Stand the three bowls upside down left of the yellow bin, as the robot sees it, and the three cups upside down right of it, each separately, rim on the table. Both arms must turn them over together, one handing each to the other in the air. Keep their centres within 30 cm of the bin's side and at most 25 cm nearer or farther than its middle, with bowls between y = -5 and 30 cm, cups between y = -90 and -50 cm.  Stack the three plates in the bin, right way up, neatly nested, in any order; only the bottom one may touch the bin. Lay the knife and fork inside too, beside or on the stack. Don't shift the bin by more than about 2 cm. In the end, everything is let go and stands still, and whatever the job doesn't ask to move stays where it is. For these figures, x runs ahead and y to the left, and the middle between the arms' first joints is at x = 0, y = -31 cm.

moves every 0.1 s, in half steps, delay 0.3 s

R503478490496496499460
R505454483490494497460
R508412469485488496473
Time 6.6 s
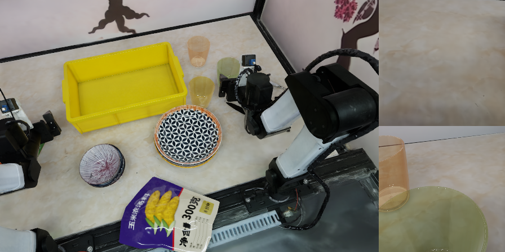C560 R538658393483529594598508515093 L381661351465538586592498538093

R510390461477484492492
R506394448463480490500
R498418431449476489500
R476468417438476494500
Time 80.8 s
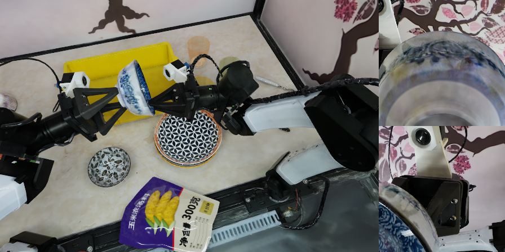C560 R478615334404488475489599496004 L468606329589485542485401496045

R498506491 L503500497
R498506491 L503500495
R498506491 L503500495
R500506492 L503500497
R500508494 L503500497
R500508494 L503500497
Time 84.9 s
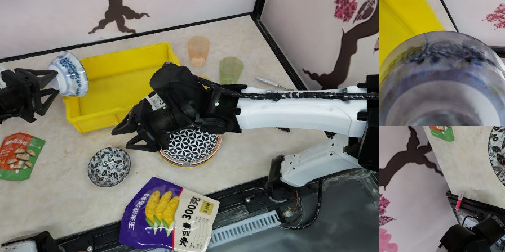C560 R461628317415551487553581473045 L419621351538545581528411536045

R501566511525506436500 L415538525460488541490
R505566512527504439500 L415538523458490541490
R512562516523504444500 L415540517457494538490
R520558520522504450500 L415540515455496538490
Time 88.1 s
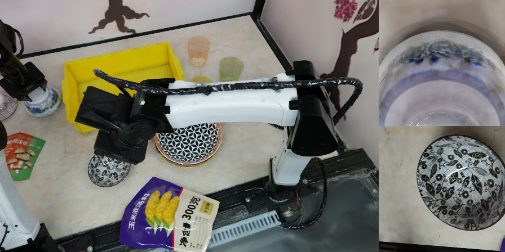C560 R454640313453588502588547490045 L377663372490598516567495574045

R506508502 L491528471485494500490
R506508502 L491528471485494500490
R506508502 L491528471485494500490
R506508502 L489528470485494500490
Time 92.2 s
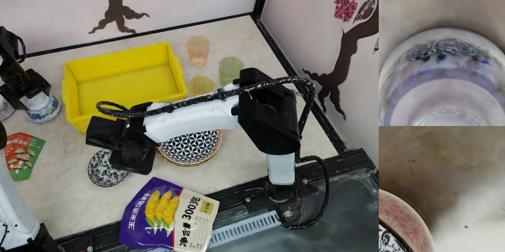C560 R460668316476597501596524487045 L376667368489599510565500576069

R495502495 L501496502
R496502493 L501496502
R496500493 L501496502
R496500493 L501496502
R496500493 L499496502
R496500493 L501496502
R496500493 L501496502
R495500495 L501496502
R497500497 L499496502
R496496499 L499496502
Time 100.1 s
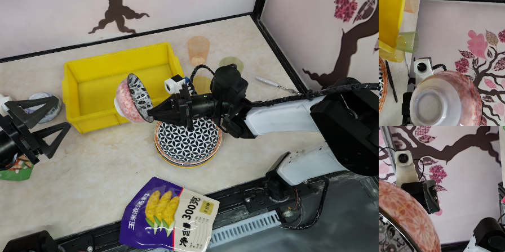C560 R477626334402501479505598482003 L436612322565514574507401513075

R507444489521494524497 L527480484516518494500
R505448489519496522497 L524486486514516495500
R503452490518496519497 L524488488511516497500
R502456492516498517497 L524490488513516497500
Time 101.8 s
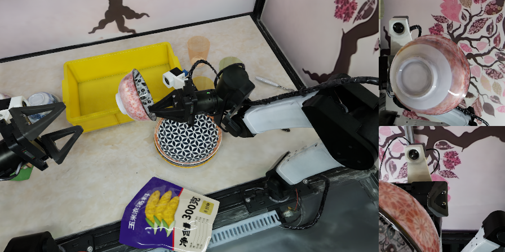C560 R478620333404493473495599490003 L446605316577500564498400502075

R501466498511500513497 L506502500506506502500
R501466498511500513497 L504502501506506502500
R501466498511500511497 L504502501506504502500
R501468496511500511497 L504502501506504502500
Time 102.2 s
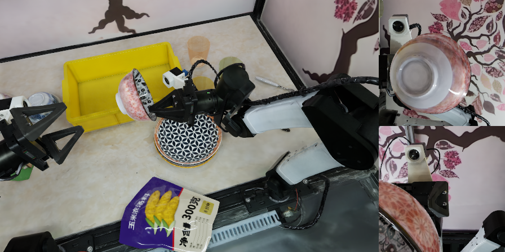C560 R478620333404493473495599491003 L446605316577499563498400501075

R501468498511500511497 L503502503506504502500
R501468498511500511497 L503502503506504502500
R501468498511500511497 L503502503506504502500
R501468496511500511497 L503504503
R501468498511500511497 L503504503
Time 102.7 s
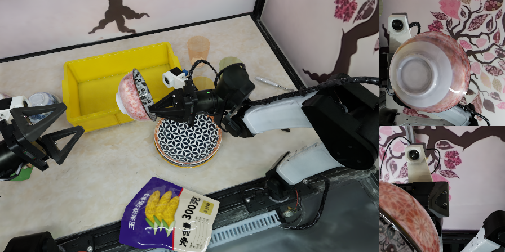C560 R478620333404493473495599491003 L446605315578499563498400501075

R501468498511500511497 L503504503
R501468498511500511497 L503504503
R501468498511500511497 L503504503
R501468498511500511497 L501502502
R501470498510500511497
R499472498508500508497
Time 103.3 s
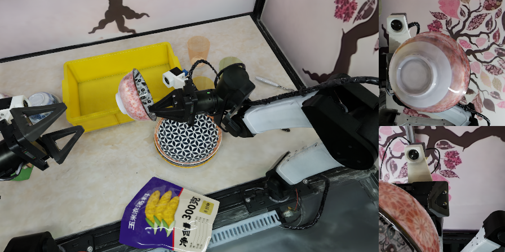C560 R478620333404492473495599491003 L446605316578499562499400500075

R501478498506500508497
R500484500505500505497
R500486500
R500488500
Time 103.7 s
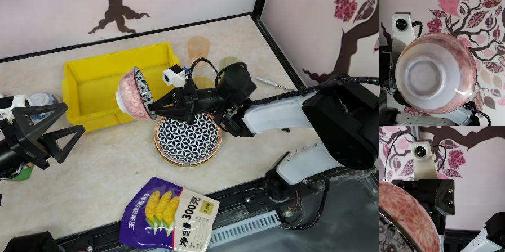C560 R478618332404490473492599494003 L447605316579498561499400499075

R498490499
R499490502
R499490502 L509502506501506498500
R499490502 L517502513501512496500
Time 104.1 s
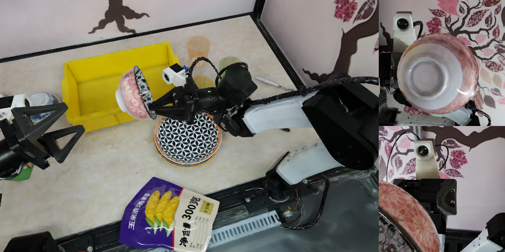C560 R478617332404490473491599495003 L447605316579498561499400498075

R498490499 L532502521504522493500
R498490499 L539498525507528489500
R498492499 L545490526510532486500
R499492502 L545480524514534485500
R499492502 L547470519520534487500
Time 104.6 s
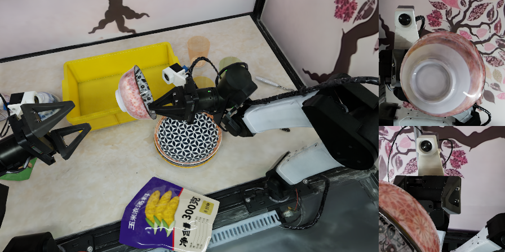C560 R478617332404489473490599495003 L450607319583497555497400500075

R499492502 L547468517523534485500
R500492500 L532462502521522489500
R500494500 L529460499521516491500
R500494500 L528454497520512493500
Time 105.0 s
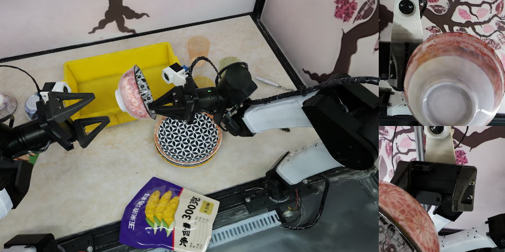C560 R478617332404489473490599495003 L457611325591492540490401504075

R500494500 L531464506514512493500
R500494500 L522470510510508494500
R500494500 L518472509507502496500
R500494500 L516470508507500496500
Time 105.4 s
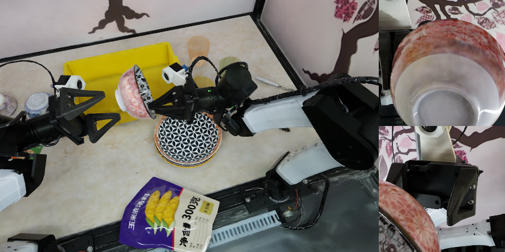C560 R478617332404489473490599495003 L463610326595487530487401499075

R500494500 L518472511505498495500
R500496500 L516474517505496495500
L515478523503494497500
L513478522503492497500
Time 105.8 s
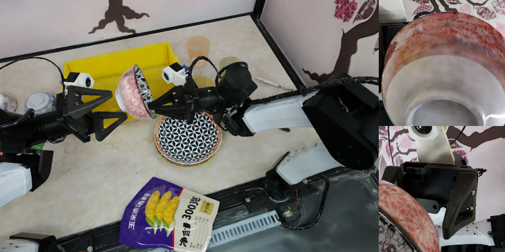C560 R478617332404489473490599495003 L466609326596486524486401498075

L506480522503492497500
L503484521501490496500
L501484521501492496500
L501484519501492496500
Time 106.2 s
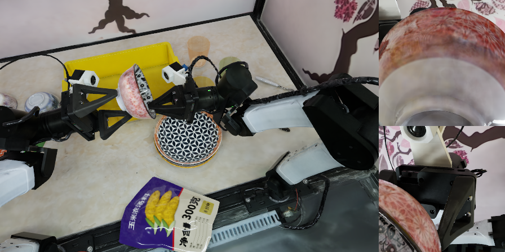C560 R478616332404489473490599496003 L469608326596485523485401497075

L499484518501492498500
L500482516501492498500
L500482516501492498500
L500480516501492496500
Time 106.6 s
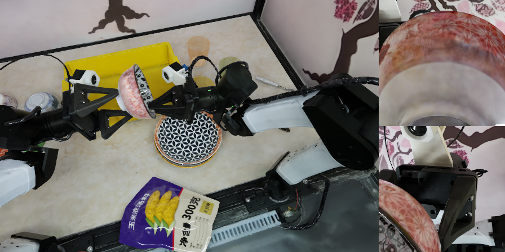C560 R478616332404489473490599496003 L469608326596485523485401497075

L500478515501494496500
L500478515503494497500
L500478515503494497500
L500478515503494497500
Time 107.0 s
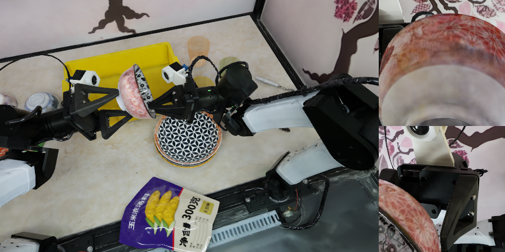C560 R478616332404489473490599496003 L469609327596485524485401497075

L498478514503494497500
L500478515503494497500
L500478515503494497500
L498478514503494497500
L500478515503494497500
L500478515501494496500
L500478515501494496500
L498480514501494496500
L500480515501494496500
L500478515503494497500
L500478515503494497500
L500480515501494496500
L500480515501494496500
L498480514503494497500
L498480514503494497500
L500480515501494496500
L500478515501494496500
L498480514503494497500
L498480514503494497500
L500480515501494496500
L500480515501494496500
L498480514501494496500
L498480514503494497500
L500480515501494496500
L500478515503494497500
L500480515501494496500
L498480514501494496500
L500480515501494496500
L500480515501494496500
L500480515503494497500
L500480515503494497500
L498480514501494496500
L498480514501494496500
L500480515503494497500
L500480515501494496500
L498480514501494496500
L498480514503494497500
L500480515501494496500
L500480515501494496500
L500480515503494497500
L500480515501494496500
L500480515501494496500
L500480515503494497500
L500480515503494497460
L498480514501494496460
L501482513501494498460
R499504496 L501488511499496498460
R499504496 L501488511499496498460
R499504498 L501488511499496498460
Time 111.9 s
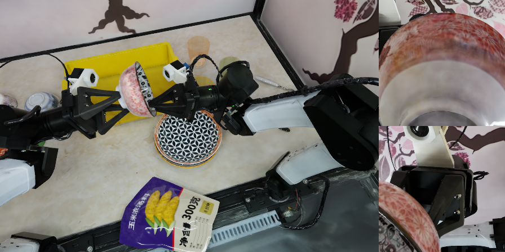C560 R478615333404488474489599496004 L469608327596484525485401495044

R499504498 L501488511
R499504496 L501488511
R499504496 L501488511
R499504496 L501488511
R497506495 L502488509
R497508495 L500490508
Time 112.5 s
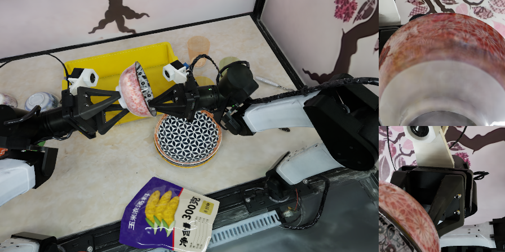C560 R479615333404488474489599496003 L469608327596484525485401495044

R497508495 L500492508
R497508495 L500492506
R497508495501498498525 L500492506
R497508495501498498525 L500492506
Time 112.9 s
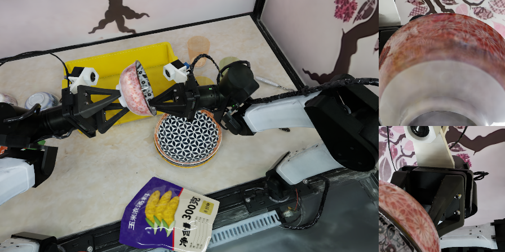C560 R479615334404488474489599496003 L469607328596484525485401496044

R498510493499496496518 L500492506
R499516496497496495500 L497488505505496497490
R520524501496498493500 L472488503504496499490
R541530509496498493500 L450490501504494499490
R556528529493506486518 L437502496501484504490
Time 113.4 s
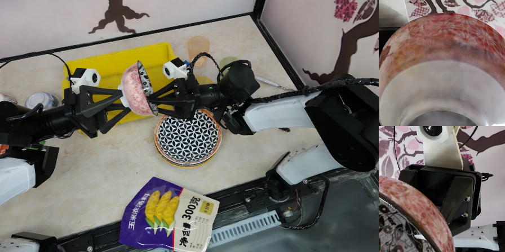C560 R479613333404486474487599498027 L469608328595485526485401499044

R565522544491516479518 L433514487496476507490
R546526529489510479510 L459516475496484507490
R534536536483514471500 L463526474493478511490
R526548557476522465500 L460540485486470513490
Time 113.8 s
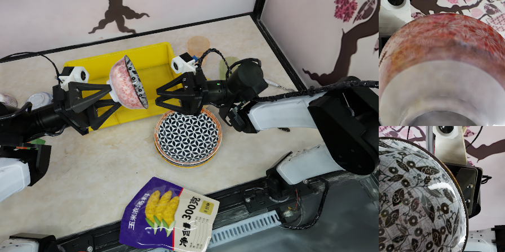C560 R484611338403486479485599501040 L462608331593485533485401500044

R518546548476518467500 L463544490485474510490
R524540556478522467500 L460548496482470512490
R526548567475526462500 L455556498479466515490
R523550556476522467500 L461550498482472514490
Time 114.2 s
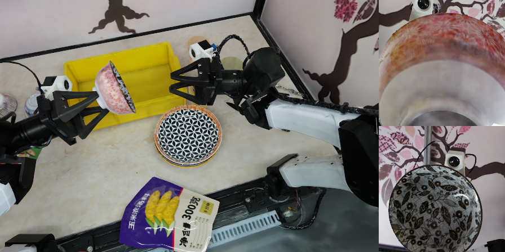C560 R492607345401491491491599505045 L457608327589490544488401501044

R529546562476524465500 L459550491483472518490
R531550562475524460500 L458552493480472522490
R527548548476518467500 L465540493485478519490
R531548554474520464500 L466528489488480524490
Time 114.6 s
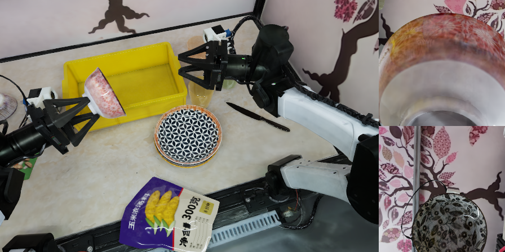C560 R496605355400501506501600504045 L451613326581499558493401509044

R534558559469520459500 L464520488488482528490
R527556546472514464500 L470510488494486523490
R534550550473516462500 L469512486491488525490
R537556549469514459500 L467518485487488527490
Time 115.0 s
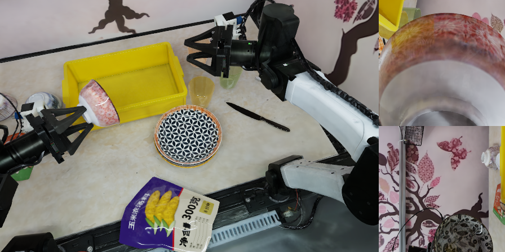C560 R500602364403513519514599502045 L444621326571516568501402522044

R531552539470510465500 L473510487491492525490
R536550543469510461500 L470510488491492527490
R539552541466508458500 L468518487486494529490
R532548535468504465500 L474514489488496524490
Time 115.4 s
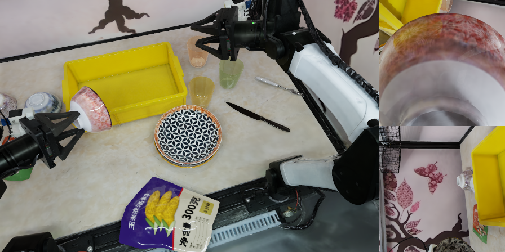C560 R505601375409528530529596496045 L438625324561531573510406531044

R540552537467504462500 L472514488485496527490
R543554534461504459500 L469518486482498530490
R540546537463504461500 L462520488478500536490
R538550527464502464500 L458522487476500537490
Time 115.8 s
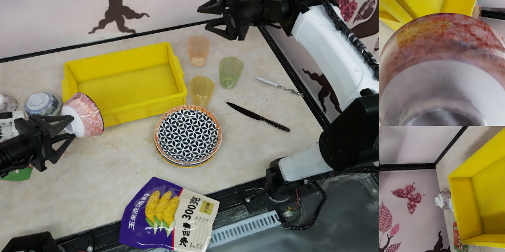C560 R510599386417544535543590490045 L433628323552546572521412542044

R526560496463500474500 L458526485471504538490
R518560480467496485500 L460526481469506537490
R510558472469496492500 L460526481468508535490
R504550476474496497500 L461528482468510535490
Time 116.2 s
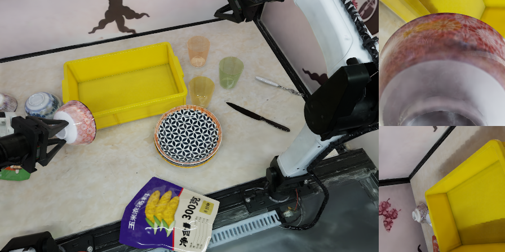C560 R515597396428558537557581484045 L427632321540564565534424555044

R503544480476496498500 L462528480467514533490
R501542482478496498500 L462528480465516530490
R501542482477494500500 L462528478464518528490
R501540482477494500500 L464528478462520525490
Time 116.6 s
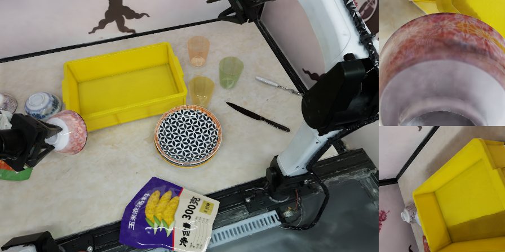C560 R516599395431563535560577480045 L420636319527582551549443566044

R499540481477494500500 L467528477460522525490
R498540483477496500500 L467530475458522524490
R498538483477496500500 L466536472459522522490
R498538483477496500500 L467544469457520522490
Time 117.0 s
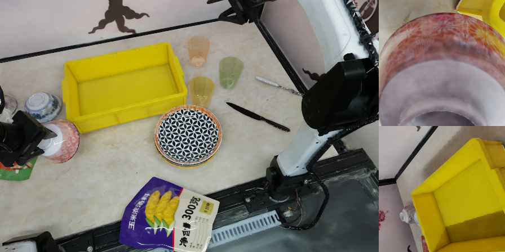C560 R516600395431564535561577480045 L413640318516593532562465571044

R500538484477496500500 L475562471462518517490
R498538483479496501500 L482572475470514513490
R498538483479496501500 L488574476477510508490
R498536485479494501500 L494574478482506504490
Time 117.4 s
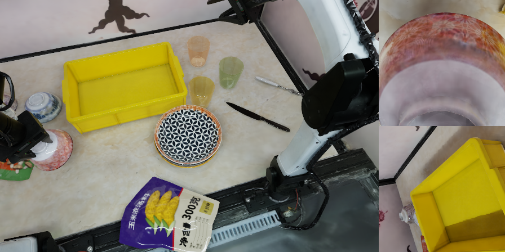C560 R517600395431564535561577480045 L407645317505599513571487569044

R500538485479496501500 L498566483487504501490
R498536485479494501500 L501556488492502498490
R498536483479494501500 L505548489495502497490
R498536483479494501500 L506542487495500497490
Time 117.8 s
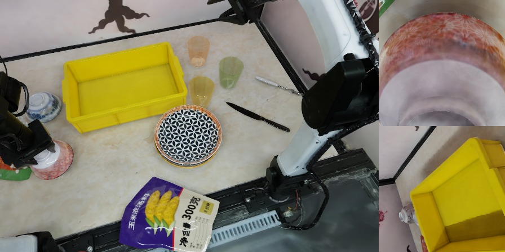C560 R517600395432564535561576480045 L404655316500600503575498566044

R498536485479496503500 L507538483493500496490
R498538485479496503500 L507536481493500496490
R498538485479496503500 L508536479491498496490
R498536485479496503500 L508536479491498496490
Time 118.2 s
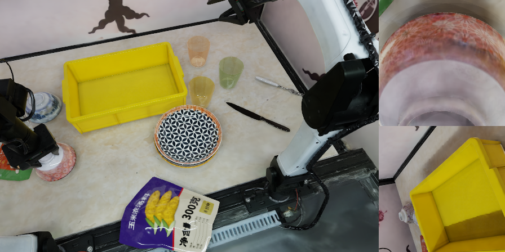C560 R517600395432564535561576480045 L404660316499600504576499565044

R498538485479496503500 L508534479491498496490
R498536485479496503500 L506528479491498496490
R498538485479496503500 L506522477491498496490
R498536485479496503500 L506518477491498496490
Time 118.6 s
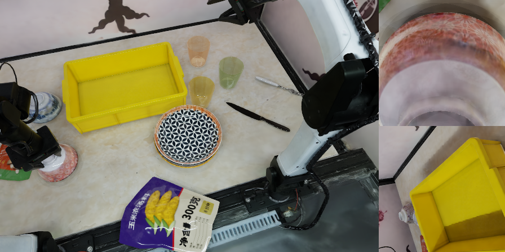C560 R517600395432564535561576480045 L404663317498600504576498565044

R498536485479496503500 L507518475489498495490
R498538485479496503500 L507518473489498495490
R498538485479496503500 L507518473489498495490
R498536485479496503500 L507518473489498495490
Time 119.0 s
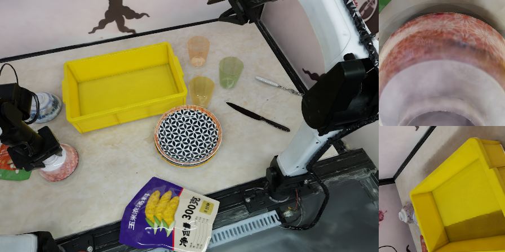C560 R517600395432564535561576480045 L404664317498600505576498565044

R498538485479496503500 L507518473489498495490
R498538485479496503500 L508518471489498495490
R498538485479496503500 L508518471489498495490
R498536485479496503500 L508518471489498495490
R498536485479496503500 L507516473489498495490
R498536485479496503500 L507516473489498495490
R496536484479496503500 L508512477491498496490
R496536484479496503500 L508512479491498496490
R496534484479496503500 L508512479491498496490
R496536484479496503500 L508512479491498496490
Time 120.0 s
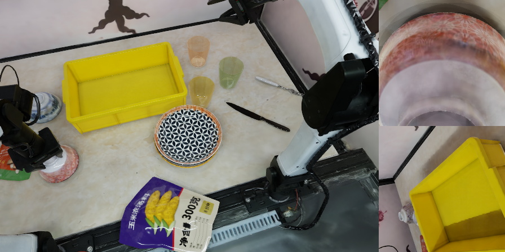C560 R517600395432564535561576480045 L404665317498600504576499565044

R495534486481496503500 L508512479491498496490
R495534486481496503500 L508512479491498496490
R495534486481496503500 L507510481493498496490
R495534486481496503500 L506504487495498495490
R495534486481496503500 L504502491
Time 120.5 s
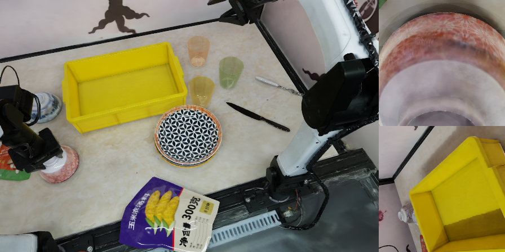C560 R517600395432564534562576479045 L404665316498600503576499565044

R495534486481496503500 L504500493
R497532487481496501500 L506500493
R498524491485496500500 L506500493
R500512494492498500500 L506500493
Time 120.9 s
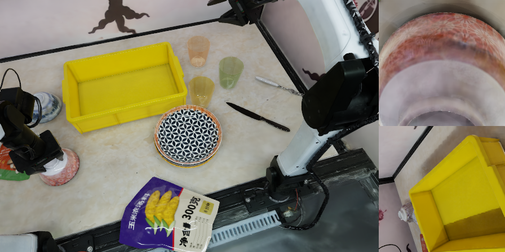C560 R517601394431565533561576479045 L404666315499600502576500565044

R500502494 L504500493
R499498496 L504500493
R499496496 L503500495
R499496496 L505500495
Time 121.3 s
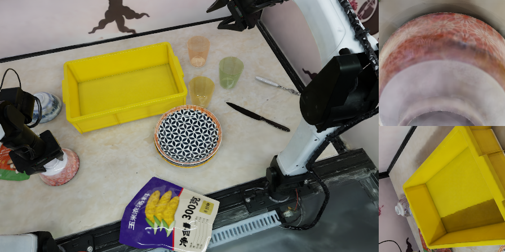C560 R516605394431567528561574474045 L404666315499600502576500565044

R499496496 L505500495
R499496496 L503498495499500498523
R499496496 L503498495499500498523
R499496496 L503498495499500498521
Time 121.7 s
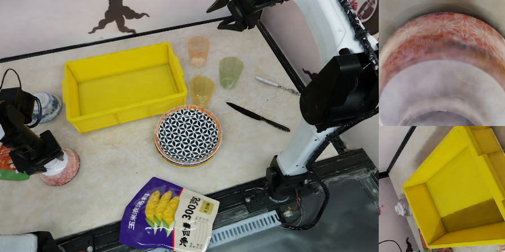C560 R516605394431567528562574473045 L404666315499600502576499565044

R499496498 L503498495
R501496498 L502476494
R501496498 L502454492
R501496498 L503416495
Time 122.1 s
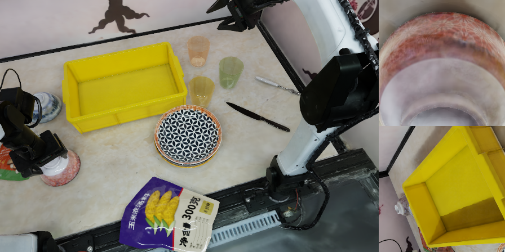C560 R516605393431567527561574473045 L404666315499600502576499565065

R500496500 L506386500
R500496500 L527374499507500496480
R500496500 L550378492510502492480
R500496500 L575416489512502487489
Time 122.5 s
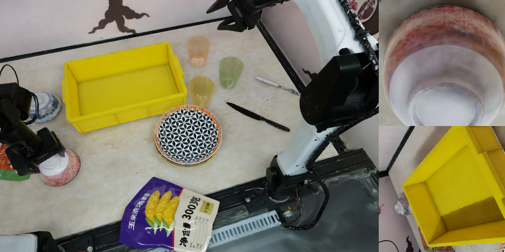C560 R516605393431567527561574473045 L404660315500600501576500565065

R500496500 L591448491515502483500
R500496500 L592470497517500482500
R500496500 L591478508520500480500
R500496500 L592484512520498478500
